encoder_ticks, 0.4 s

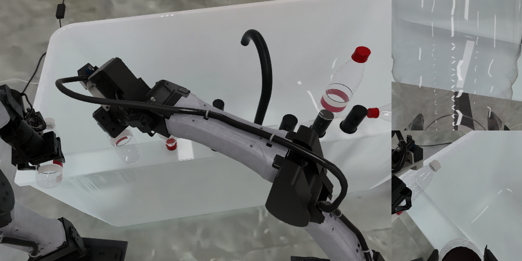R joints 64 134 131 -37 5 3, 293 257 778, 42 65 -63, 85 -53 1, 39. L joints 31 87 56 -56 1 7, 223 440 639, 5 1 -100, 41 -91 1, 58. Camera -84 -4 1285, 56 8 -83, 9 -100 -4
2775,3569,3541,1624,2111,2087,39,2400,3041,2685,1406,2063,2128,58

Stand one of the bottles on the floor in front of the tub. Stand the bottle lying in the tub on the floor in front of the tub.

2776,3540,3545,1623,2114,2090,28,2401,3021,2704,1393,2065,2129,47
